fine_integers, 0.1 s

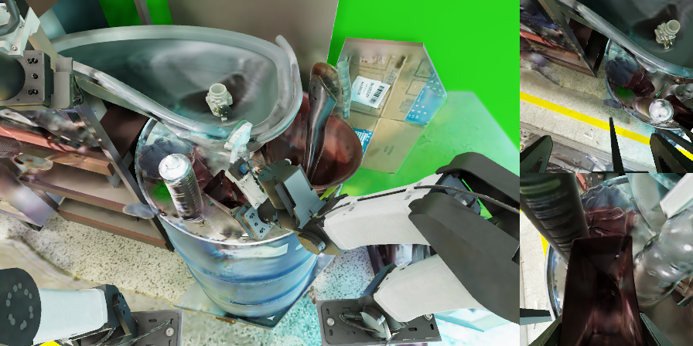R 237 4 95, 52 57 -63, 73 -68 -1, 63. L 278 279 372, 50 1 -86, 0 -100 -1, 92. Camera -99 -15 715, 55 -3 -83, -6 -100 -1
23729,410,9485,-23456,-10212,-11123,6333,27765,27948,37217,-30207,9,-8156,9220

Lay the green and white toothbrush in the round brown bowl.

23748,427,9516,-23447,-10199,-11133,5646,27767,27939,37231,-30208,16,-8168,9220
